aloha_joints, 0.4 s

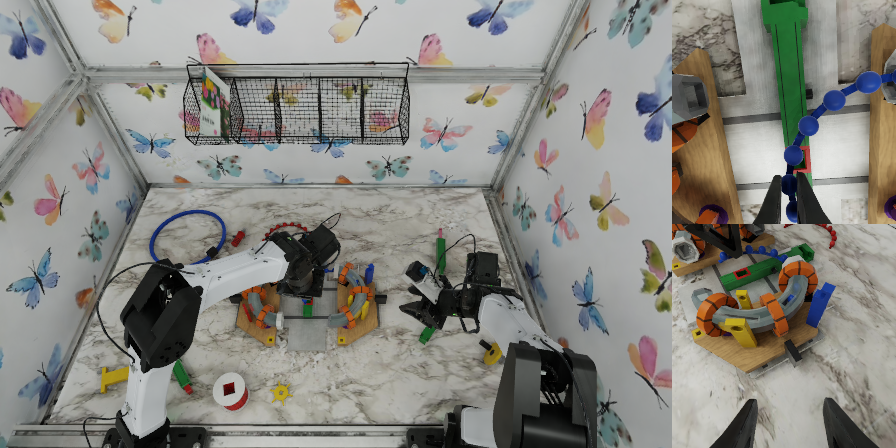R joints -10 79 39 -28 -46 -60, 283 -229 107, 39 67 -63, 87 -50 0, 51. L joints -46 118 91 -53 -9 -38, 324 19 73, 25 0 -97, -11 -99 -3, 12. Camera -122 -60 883, 63 0 -78, 0 -100 0
[-0.797, 2.052, 1.591, -0.926, -0.165, -0.664, 0.13, -0.171, 1.376, 0.689, -0.490, -0.799, -1.048, 0.54]

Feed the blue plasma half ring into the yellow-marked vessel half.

[-0.753, 2.077, 1.609, -0.866, -0.107, -0.383, 0.11, -0.171, 1.376, 0.689, -0.490, -0.799, -1.048, 0.54]
